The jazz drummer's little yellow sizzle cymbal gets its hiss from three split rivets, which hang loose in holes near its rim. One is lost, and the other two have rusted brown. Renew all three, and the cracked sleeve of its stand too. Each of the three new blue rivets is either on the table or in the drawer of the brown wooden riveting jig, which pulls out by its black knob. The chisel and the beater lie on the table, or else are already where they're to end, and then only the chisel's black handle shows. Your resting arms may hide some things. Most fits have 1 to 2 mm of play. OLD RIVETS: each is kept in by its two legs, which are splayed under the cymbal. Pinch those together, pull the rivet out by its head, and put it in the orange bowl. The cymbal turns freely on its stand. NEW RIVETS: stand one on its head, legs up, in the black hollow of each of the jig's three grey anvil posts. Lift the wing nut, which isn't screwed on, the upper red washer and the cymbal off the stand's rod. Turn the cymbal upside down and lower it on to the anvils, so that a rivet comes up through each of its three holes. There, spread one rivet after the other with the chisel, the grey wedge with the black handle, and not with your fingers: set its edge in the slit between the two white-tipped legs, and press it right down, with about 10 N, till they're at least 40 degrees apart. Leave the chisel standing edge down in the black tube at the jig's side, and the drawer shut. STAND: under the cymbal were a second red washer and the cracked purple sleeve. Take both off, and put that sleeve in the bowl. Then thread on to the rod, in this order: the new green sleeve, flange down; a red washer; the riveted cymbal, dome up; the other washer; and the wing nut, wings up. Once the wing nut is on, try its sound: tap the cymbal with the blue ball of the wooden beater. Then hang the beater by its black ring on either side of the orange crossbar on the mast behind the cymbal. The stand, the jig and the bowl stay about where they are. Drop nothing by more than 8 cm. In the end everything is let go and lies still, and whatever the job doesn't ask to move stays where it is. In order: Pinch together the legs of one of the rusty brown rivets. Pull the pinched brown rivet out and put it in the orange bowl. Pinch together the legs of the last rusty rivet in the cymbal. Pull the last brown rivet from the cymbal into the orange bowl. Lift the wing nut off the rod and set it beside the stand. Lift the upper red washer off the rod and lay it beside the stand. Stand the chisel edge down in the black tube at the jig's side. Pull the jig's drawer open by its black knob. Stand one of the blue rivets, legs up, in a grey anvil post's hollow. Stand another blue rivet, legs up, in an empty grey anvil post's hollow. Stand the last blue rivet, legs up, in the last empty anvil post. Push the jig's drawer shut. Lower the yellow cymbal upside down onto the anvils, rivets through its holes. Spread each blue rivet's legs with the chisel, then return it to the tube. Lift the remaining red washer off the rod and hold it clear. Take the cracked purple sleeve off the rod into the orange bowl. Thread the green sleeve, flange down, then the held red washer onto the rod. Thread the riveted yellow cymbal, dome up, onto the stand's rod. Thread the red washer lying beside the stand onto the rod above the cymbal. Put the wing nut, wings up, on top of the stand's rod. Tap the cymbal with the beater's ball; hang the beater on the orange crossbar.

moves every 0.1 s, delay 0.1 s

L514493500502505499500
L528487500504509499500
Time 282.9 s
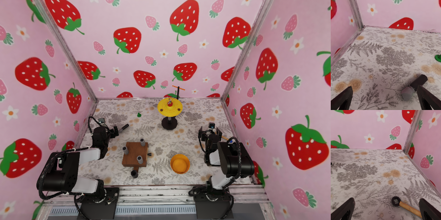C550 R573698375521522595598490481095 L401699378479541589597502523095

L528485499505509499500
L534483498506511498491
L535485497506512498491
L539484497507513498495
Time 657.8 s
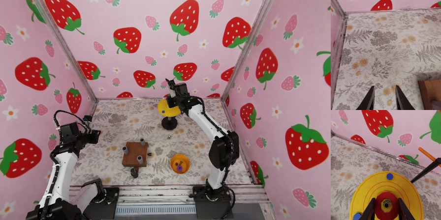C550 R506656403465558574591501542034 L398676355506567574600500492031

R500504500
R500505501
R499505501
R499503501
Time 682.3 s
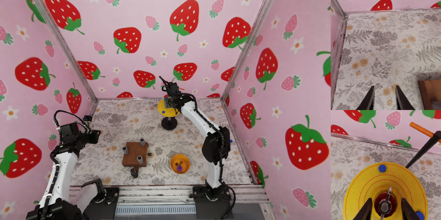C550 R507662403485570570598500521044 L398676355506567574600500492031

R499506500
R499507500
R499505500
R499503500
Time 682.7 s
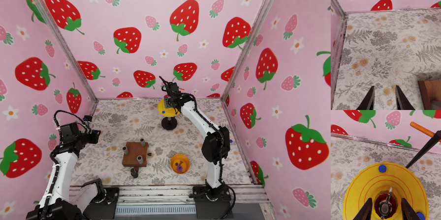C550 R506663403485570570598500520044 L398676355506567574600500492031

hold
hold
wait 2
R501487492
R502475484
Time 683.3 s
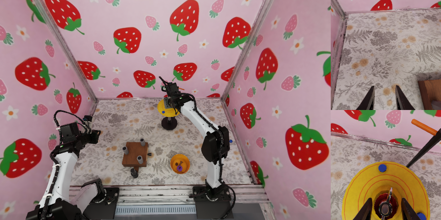C550 R506664403485571569598500520044 L398676355506567574600500492031

R516471480497497498500
R529470477495494496500
R528475479496494497500
R535487481494493495500
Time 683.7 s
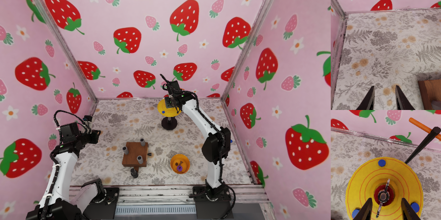C550 R509660400485575565597500522044 L398676355506567574600500492031

R536498481492491493500
R539507481490488492500
R541512481490487491500
R540515479490486492500
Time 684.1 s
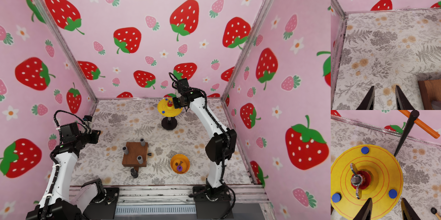C550 R521662397487581557596497527044 L398676355506567574600500492031

R538518477489486492500
R524511480492488494500
R524512481492488494495
R526515481492487494495
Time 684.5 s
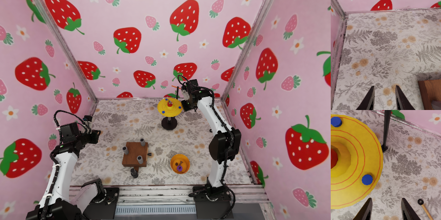C550 R534668394489587547594494535043 L398676355506567574600500492031

R532522480489487493500
R527516483492490494500
R526517483492489494500
R525523483490488494500
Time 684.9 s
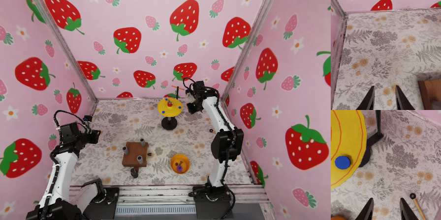C550 R543673392490591539591492542040 L398676355506567574600500492031

R530529481488487493500
R525523484490490494500
R525528484488489494495
R526532483487488494495
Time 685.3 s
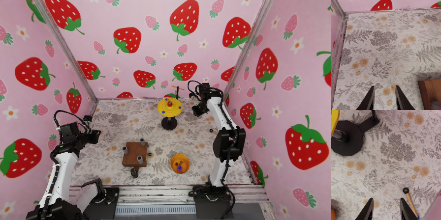C550 R552678389493594533587490549039 L398676355506567574600500492031

R531536482485488493500
R525530483487490494500
R526529483487490494500
R527530481487489493500
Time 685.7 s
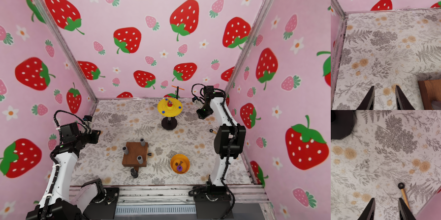C550 R561686388496597523582490556035 L398676355506567574600500492031

R533534479486488493500
R527530481487491494500
R528529482487490494495
R528529482487489493495
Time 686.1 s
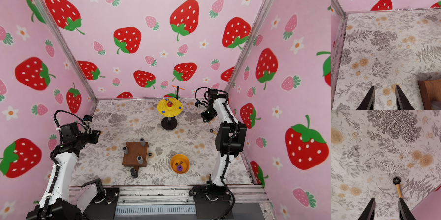C550 R569693386500599515578490561034 L398676355506567574600500492031

R532533480485488493500
R525528480487490494500
R528529480486490494500
R527527480487490494500
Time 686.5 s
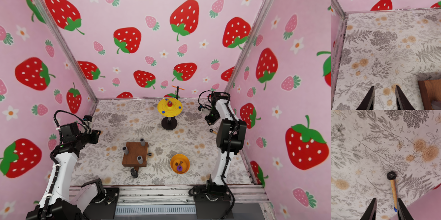C550 R578700384505600507573492567031 L398676355506567574600500492031

R529528482487490494500
R527526482487491495500
R523523483488491495500
R517519484490492496500
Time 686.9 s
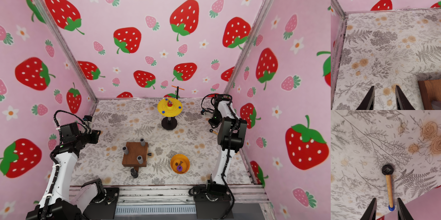C550 R587708381511599497568495573031 L398676355506567574600500492031

R514516486491492497500
R512514486491494498500
R511514486491494498500
R510513486492495498500
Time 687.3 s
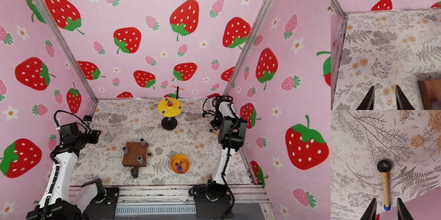C550 R590710380514599495565495576031 L398676355506567574600500492031

R509510487493495498500
R508510487493496499500
R508511486492496499500
R505511486492496500500
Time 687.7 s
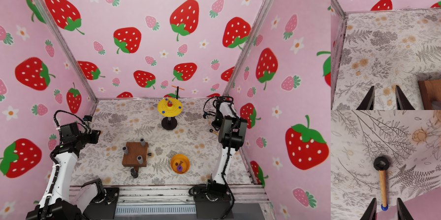C550 R592712380516599493564495577031 L398676355506567574600500492031

R503509487493496500500
R501506489494497500500
R501505489495497500500
R501505489495498500500
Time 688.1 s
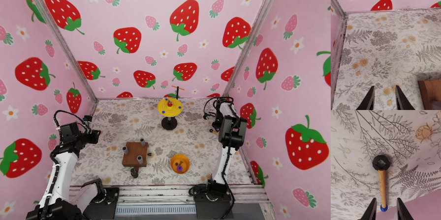C550 R593713379516598492563496578031 L398676355506567574600500492031

R501505488495498500500
R500505489495498501500
R500504490495499501500
R500501493497499501500
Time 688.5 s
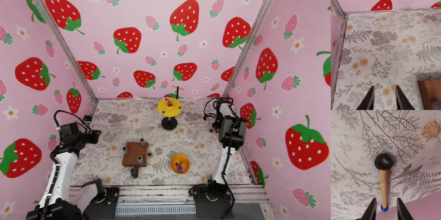C550 R594714378517598490561498579031 L398676355506567574600500492031

R499501495
R499500496
R499500497
hold
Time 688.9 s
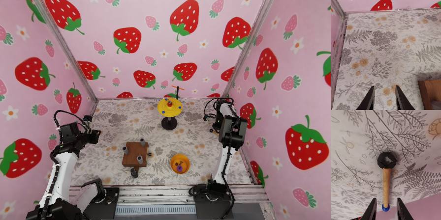C550 R594714377516598488561499579031 L398676355506567574600500492031

hold
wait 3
R501507502
R503513503502501499500
R504517504
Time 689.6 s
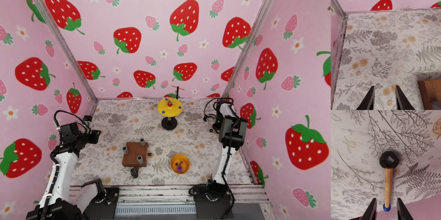C550 R594715376516598487561501579031 L398676355506567574600500492031

R505518507503501499500
R505513510504500499500
R504510509504500499500
R503509506503500499500
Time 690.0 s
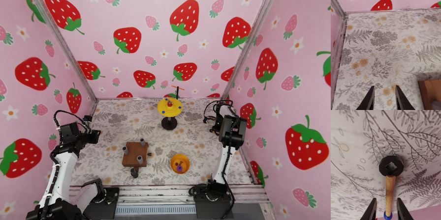C550 R594720375516598486562501579031 L398676355506567574600500492031

R503510504
R503510503
R503510503501500500500
R503507505
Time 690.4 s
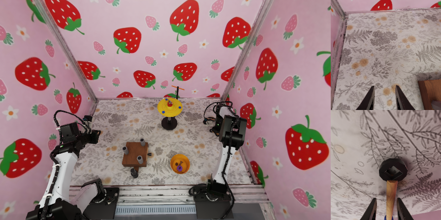C550 R595722374516598486562501579031 L398676355506567574600500492031

R502505507
R502502507
R502500508503500499500
R502500508503500499495
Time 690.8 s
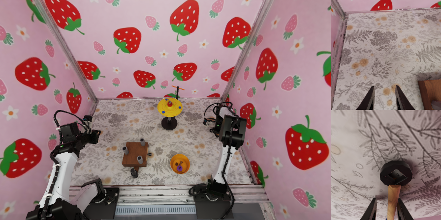C550 R595724374515598485562503579031 L398676355506567574600500492031

R502500508503500499495
R501500508503500499495
R501500506502500499495
R501500505502500499495
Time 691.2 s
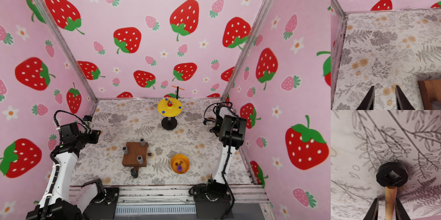C550 R595724375516598486562501579025 L398676355506567574600500492031

R501499503501500499495
R500498503501500500495
R500498502500500500495
R500499501500500500495
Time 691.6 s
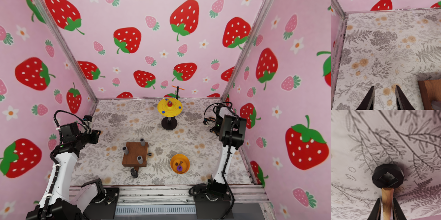C550 R595724376516598487562500579017 L398676355506567574600500492031

R499500499500500500495
R499500497499500500495
R499500497499500500495
R499500497499500500495
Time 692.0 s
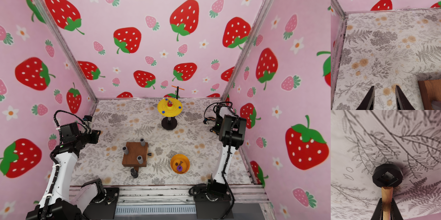C550 R596724376516598488562499579011 L398676355506567574600500492031

R500500497499500500495
R500500497499500500495
R499500497499500500508
R499501497
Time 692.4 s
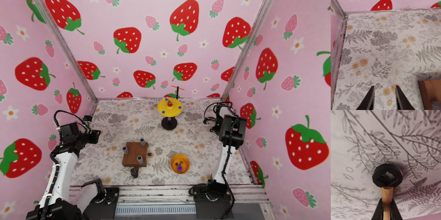C550 R596724376516598488562499579011 L398676355506567574600500492031

R499500497
R500500497
R500500497
R500500497
R499500497
R499500498
R499500498
R500500497
R500501498
R500500498
R499501498
hold
R499486498499500500504
R499472498
R497458499
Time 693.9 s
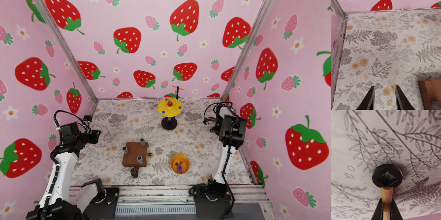C550 R595723375516598485562501579011 L398676355506567574600500492031

R496445509504500500500
R484436521512501504500
R470432527518502510500
R455433531521503515500
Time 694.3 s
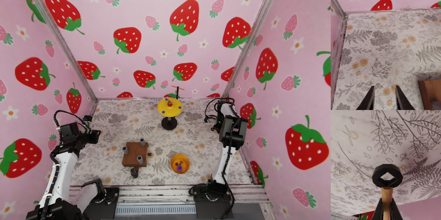C550 R593711375514598485562503578011 L398676355506567574600500492031

R445434534523504519500
R441436536524505521500
R439436536524505522500
R456450528520504517500
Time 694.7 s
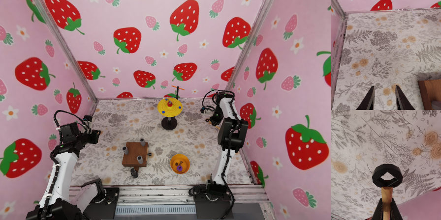C550 R578696382497600501564501577011 L398676355506567574600500492031

R456448529520505517500
R453444531522505518500
R445434537525505520500
R456442532523503516500
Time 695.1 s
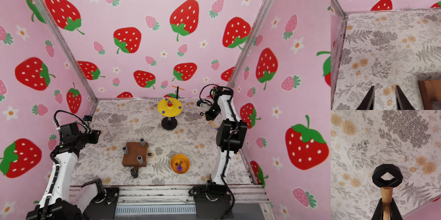C550 R568688386486598510567502575011 L398676355506567574600500492031

R455437534524504517500
R453435535525505519500
R462444532523504516500
R455438533525503518500
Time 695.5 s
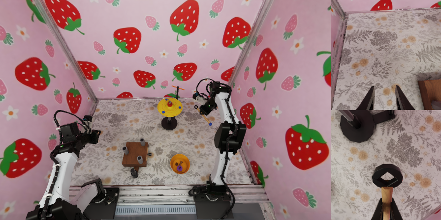C550 R554677392473593524570502572011 L398676355506567574600500492031

R452430536527503519500
R461437533525503516500
R455430535527502518500
R468440527523502514500
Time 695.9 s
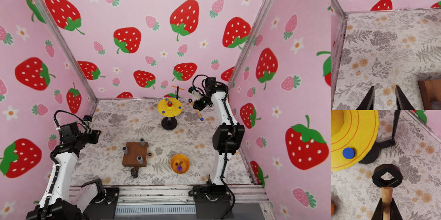C550 R545670397464587534572502570011 L398676355506567574600500492031

R461431531526503517500
R469438527523502514500
R460427530527502517500
R469434525524501514500
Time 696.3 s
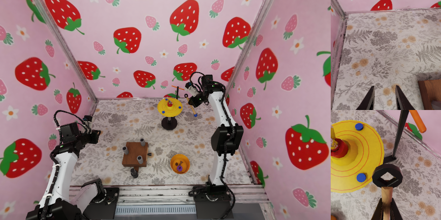C550 R536663402457579543574504567011 L398676355506567574600500492031

R461424529527501517500
R469430524525500514500
R460420528528501517500
R469430522525501515500
